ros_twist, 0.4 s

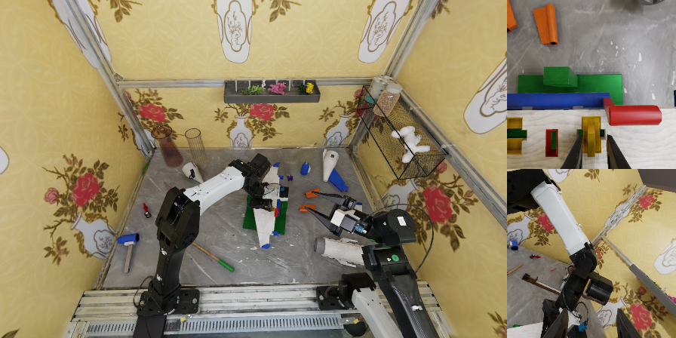R 174 -149 368, 44 89 12, 64 -41 65, 43. L 301 -51 126, -11 -48 -87, -98 20 1, 21. Camera -109 17 849, 64 -1 -77, -2 -100 0

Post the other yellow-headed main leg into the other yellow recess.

right_twist: {linear: {x: 0.088, y: 0.085, z: -0.081}, angular: {x: -0.15, y: 0.37, z: -0.09}}
right_gripper: {position: 0.044}
left_twist: {linear: {x: 0.005, y: 0.060, z: 0.085}, angular: {x: 0.00, y: 0.00, z: 0.14}}
left_gripper: {position: 0.023}
